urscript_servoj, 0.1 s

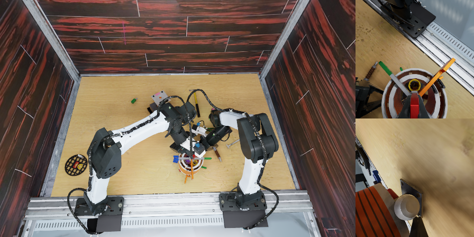R joints 14 112 62 -61 -46 -23, 218 -127 43, -42 64 -65, 28 -59 -76, 0. L joints -52 116 102 -70 42 82, 162 -87 162, -49 -47 -74, -69 72 0, 8. Camera -108 -8 936, 50 -3 -86, -3 -100 1
servoj([0.2502, 1.9550, 1.0849, -1.0633, -0.8097, -0.4076]) # right
rq_move(255) # right
servoj([-0.9136, 2.0310, 1.7819, -1.2170, 0.7353, 1.4306]) # left
rq_move(233) # left

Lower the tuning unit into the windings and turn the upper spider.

servoj([0.2429, 1.9571, 1.0910, -1.0638, -0.8118, -0.4196]) # right
servoj([-0.9166, 2.0157, 1.7914, -1.2147, 0.7667, 1.4289]) # left
rq_move(255) # left
